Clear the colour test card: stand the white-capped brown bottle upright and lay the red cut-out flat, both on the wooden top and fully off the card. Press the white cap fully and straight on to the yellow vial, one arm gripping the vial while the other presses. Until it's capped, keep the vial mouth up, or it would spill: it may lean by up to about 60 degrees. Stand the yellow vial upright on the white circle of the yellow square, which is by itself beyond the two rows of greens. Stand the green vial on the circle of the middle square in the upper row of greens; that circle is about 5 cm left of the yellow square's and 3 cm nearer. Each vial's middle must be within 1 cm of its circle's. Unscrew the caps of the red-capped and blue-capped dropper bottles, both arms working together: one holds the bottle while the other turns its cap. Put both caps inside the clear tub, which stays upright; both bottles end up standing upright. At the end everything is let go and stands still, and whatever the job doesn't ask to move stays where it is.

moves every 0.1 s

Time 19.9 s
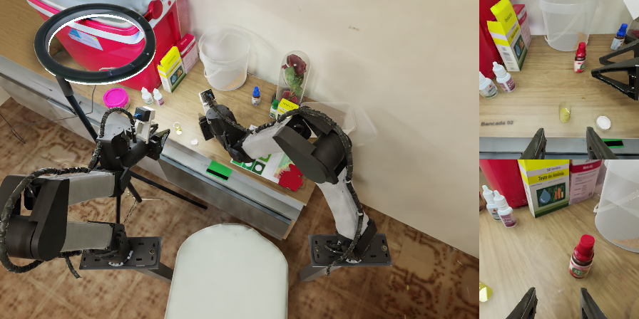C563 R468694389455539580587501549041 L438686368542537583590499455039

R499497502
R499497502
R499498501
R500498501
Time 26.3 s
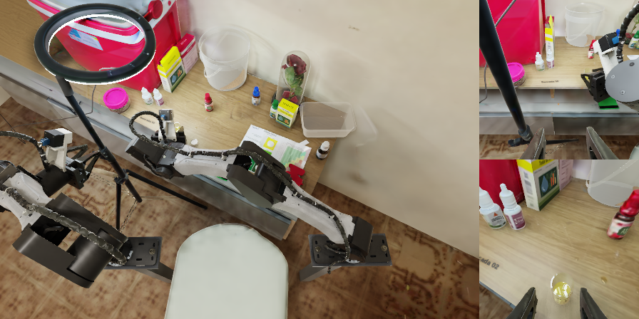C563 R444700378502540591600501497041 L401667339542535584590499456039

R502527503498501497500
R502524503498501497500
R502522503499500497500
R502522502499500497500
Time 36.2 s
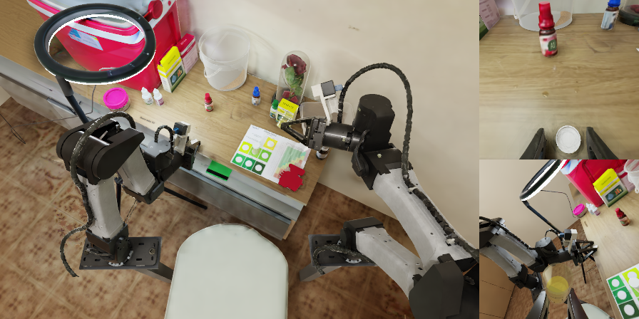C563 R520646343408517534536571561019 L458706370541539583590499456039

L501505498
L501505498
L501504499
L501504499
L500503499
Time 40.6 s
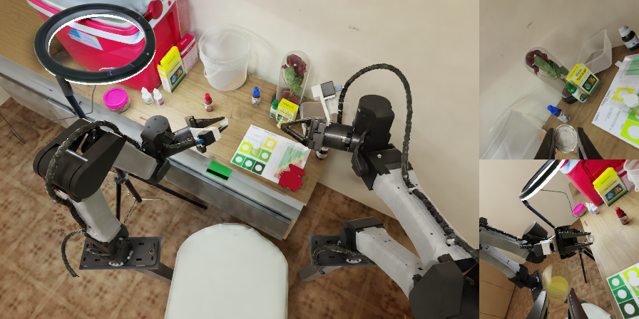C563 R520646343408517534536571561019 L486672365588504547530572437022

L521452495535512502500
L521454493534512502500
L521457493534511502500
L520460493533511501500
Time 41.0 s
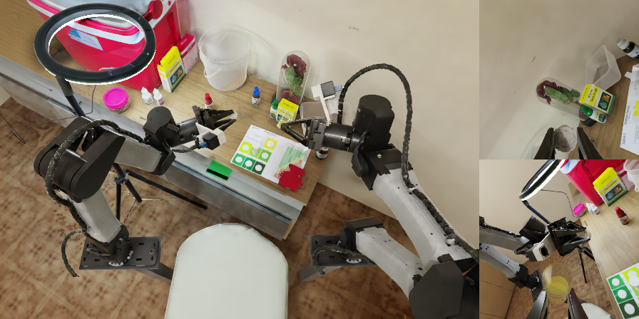C563 R520646343408517534536571561019 L492663364594495534520587456022

L520462493533510501500
L519465494532510501500
L519469494532509500500
L519471495531509500500
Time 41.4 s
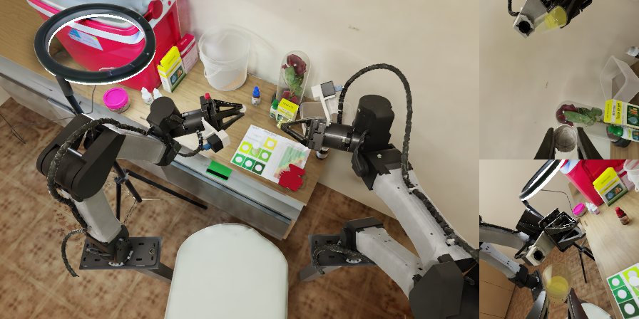C563 R520646343408517534536571561019 L498655362597489520515597479022

L519473495531509500500
L518472495531508499500
L518473495531508499500
L518476495530508499500
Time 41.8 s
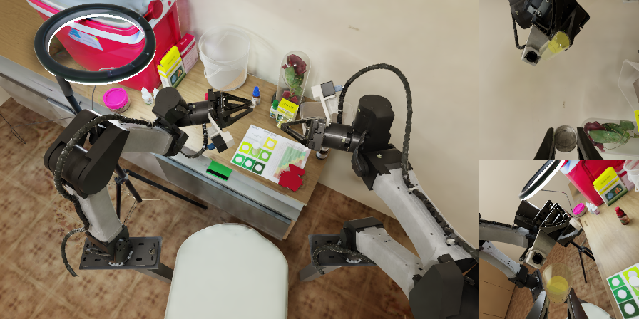C563 R520646343408517534536571561019 L504648360599486505514599505022

L518478496530508498500
L518480497529507498500
L518482498529507497500
L518482498529507497500
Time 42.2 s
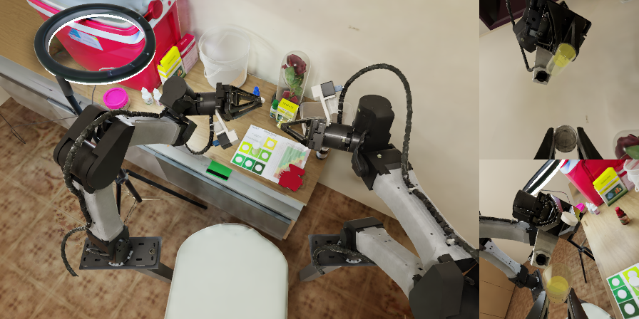C563 R520646343408517534536571561019 L509642359598484491518594530022

L518482498529507496500
L517483498528507496500
L519485497528507496500
L520487497526507496500
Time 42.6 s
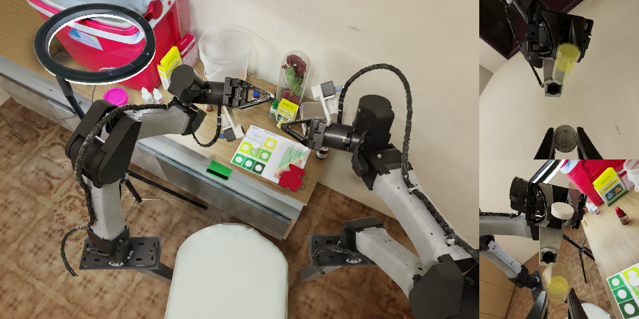C563 R520646343408517534536571561019 L514637358596485477525582551022

L516491498520505496500
L515495497513504497500
L513499496508503497500
L514498496505502497500
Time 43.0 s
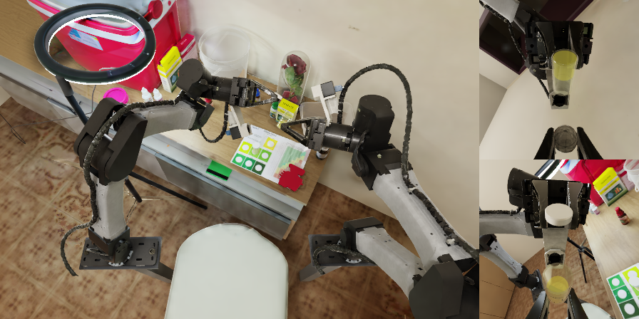C563 R520646343408517534536571561019 L518637355594487468530575559022

L513497497504501497500
L512495498504500497500
L511495499504500496500
L511495500504500496500
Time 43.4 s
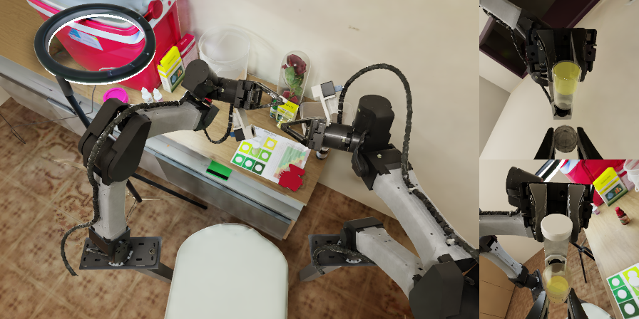C563 R520646343408517534536571561019 L521637353593488465532573560022

L511497500503500497500
L508496501503499497500
L505494502503498497500
L504494504502498497500
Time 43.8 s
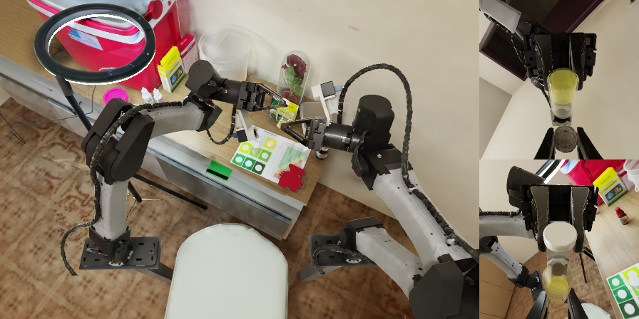C563 R520646343408517534536571561019 L522638352592488463533572560022

L504494504502498497500
L503493504502498496500
L503494504501498497500
L503495503501498497500
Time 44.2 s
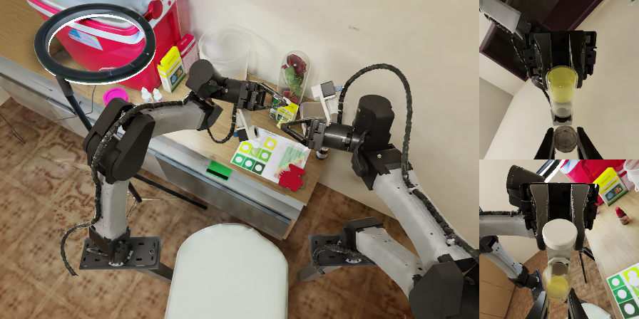C563 R520646343408517534536571561019 L523637353592488463534571561022

L502496503500498498500
L502496502
L501497502
L501499502
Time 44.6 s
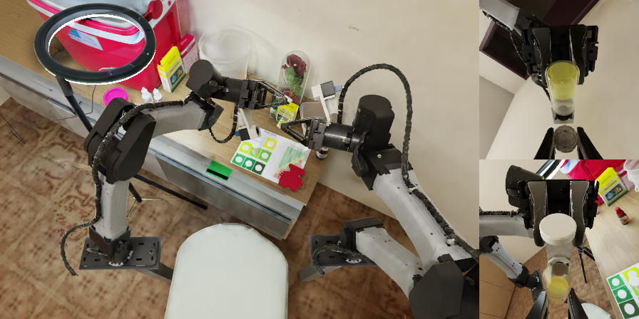C563 R520646343408517534536571561019 L523636353592486464535570562022

hold
hold
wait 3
R495498503
R491497506
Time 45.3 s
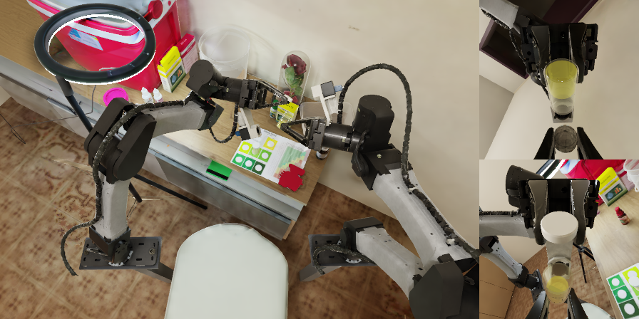C563 R520646343408517534536571561019 L523636354593486465534570562022

R490496506
R492492509
R495486511
R496483513
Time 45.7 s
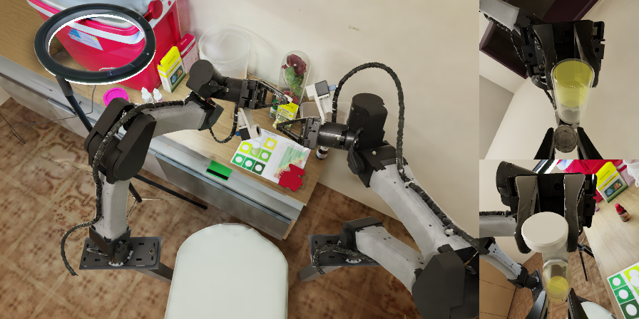C563 R518648345408519533536572559019 L523636354593486465534570562022

R496482513503500501490
R497484509503500501490
R498486508503500501490
R499486508503500501490
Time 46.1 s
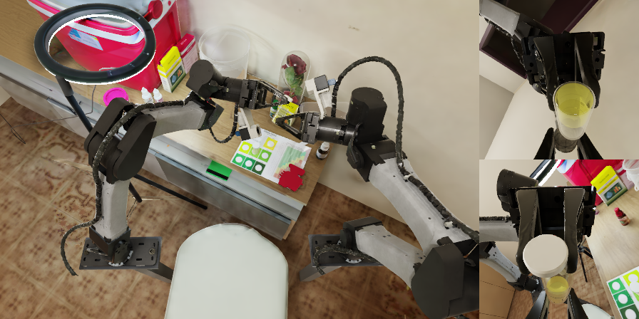C563 R518646347408519534536572559019 L523636354593486465534570562022

R499487507503500501490
R499488506503500501490
R499488504503500501490
R499488504503500501490
R499488504503500501490
R499488504503500501490
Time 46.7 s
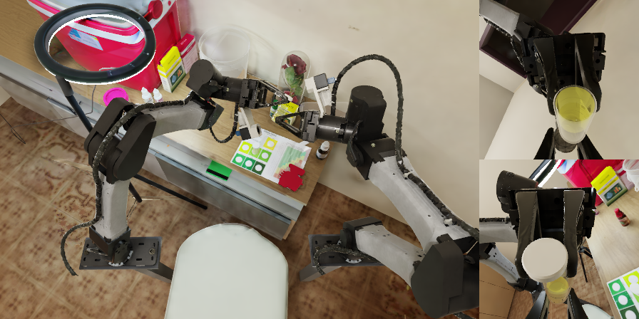C563 R518646348408519533536572559019 L524635354593486465534570562022

R499489504503500501490 L499501499
R499490503503500501490 L499502498
R500492502503500501490 L499503497
R500492501503500501490 L500503497
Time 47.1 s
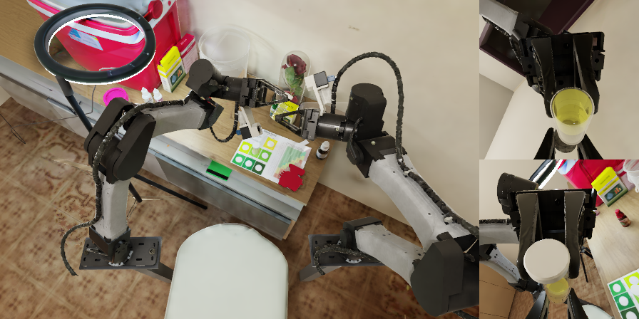C563 R517645348408519533536573558019 L524635355593485466534570563022

R500493501503500501490 L500503497
R500493501503500501490 L500503497
R500493501503500501490 L500503497
R500493501504500501490 L500503497
R499494501504500500490 L500503497
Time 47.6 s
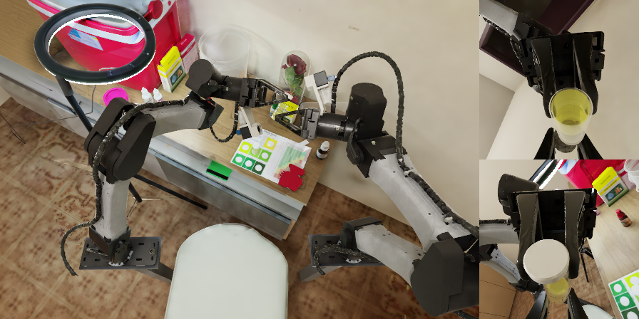C563 R517645348407519533535573558019 L524635354593485466534569563022

R500494501503500500490 L500503497
R500494501503500500490 L500503497
R500495502503500500490 L500503498
R500495501504500500490 L500504498
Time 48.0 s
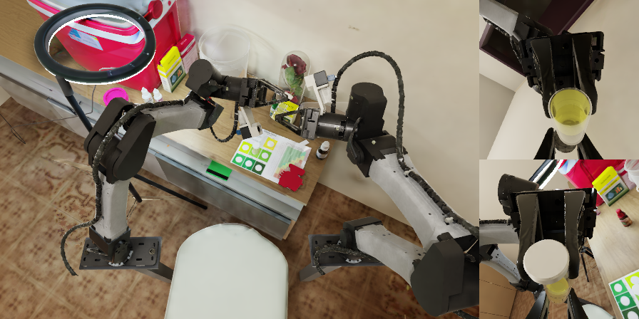C563 R517644348407519533535573558019 L523635354593485466535569563022

R500495501504500500490 L500504498
R500496501504500500490 L500504498
R500496501 L500504498
R500504498 L500499502
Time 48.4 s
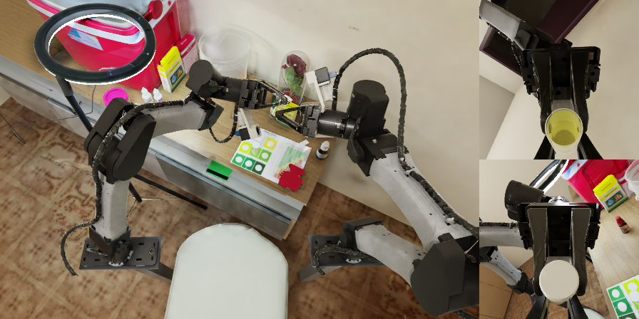C563 R517642349408517534536570561019 L523636353592486464535570562022

R500505498 L500499502
R500504498 L500499502
R499504498 L500499502
R499504498 L500499502
R500504498 L500500502
R500504498 L500500502
R500504498 L500500502
R500504498
R500504498
R500504498 L499502500
R500504498 L497504498
R500502498 L496505497
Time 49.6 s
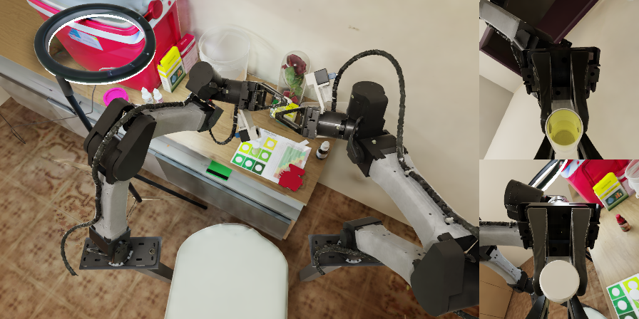C563 R517643348407518533536571561019 L523637353593486465534571562022

L494505496
L494504497
R500499502 L494506496
R500498503 L494508495
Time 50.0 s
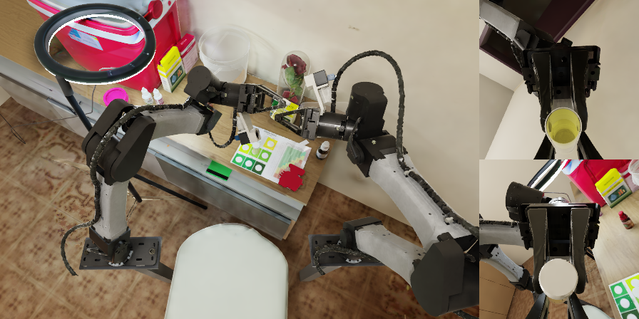C563 R517644348407518532534572561019 L522637352593484467534570563022

R501498503 L494508495
R501498503 L495508495
R500498502 L498504496
R500498501 L498503496
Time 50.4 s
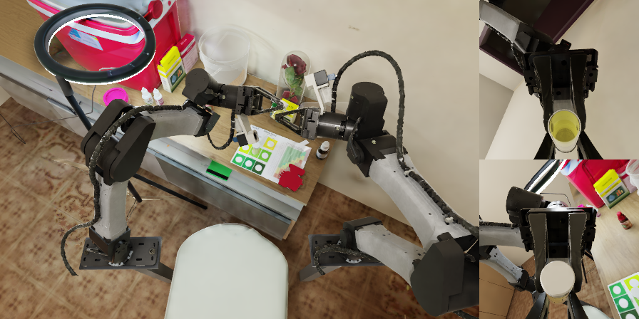C563 R517644348407518533535571560019 L521638352593484467534570563022

R500498501 L498503496
R500498501 L498503496
R500498501 L498503497
R500498501 L498503497
R500498502 L498503497
R500498501 L498503497
R500498501 L499503497
R501498501 L499503497
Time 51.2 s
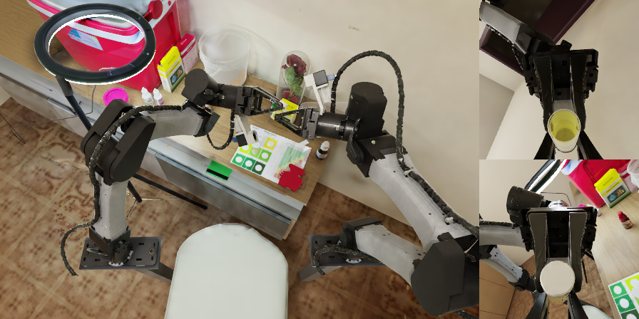C563 R517644348407518532535571561019 L521638352593484467534570563022

R501498501 L499503498
R501498501 L500503498
R501498501 L500503498
R501498501 L500503498
R501498501 L500503498
R501498501 L500503498
R501498501 L500502498
R501498501 L500503498
R501498501 L500503498
R501498501 L498504497
R501498501 L497506495
R501498501 L498506495
R501498502 L498506496
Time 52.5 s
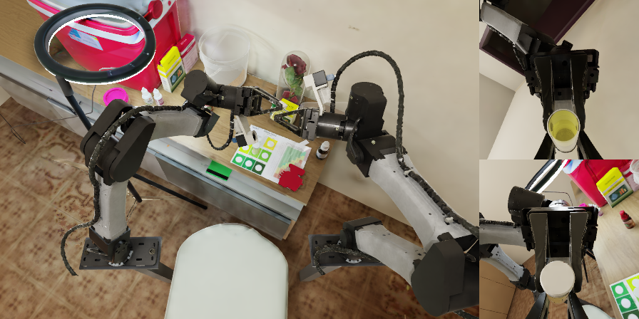C563 R517644347407518531534572561019 L521638351593484467534569563022

R501498503 L498507497
R501498503 L499507497
R501499503 L499507497
R502499503 L499507497
R502498503 L499507497
R501498503 L499507497
R501499503 L499507497
R501499503 L499507497
R502498503 L499507497
R502498503 L499507497
R501498503 L499507497
R501499503 L501503500500501501490
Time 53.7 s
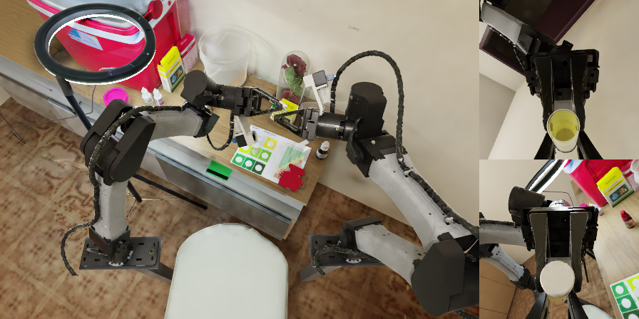C563 R517644347407518531534572561019 L521638351593484467535569563022

R501499503 L503500502
R502499503 L503500502500501501515
R501499503 L503500502500501501515
L502501502500501501511
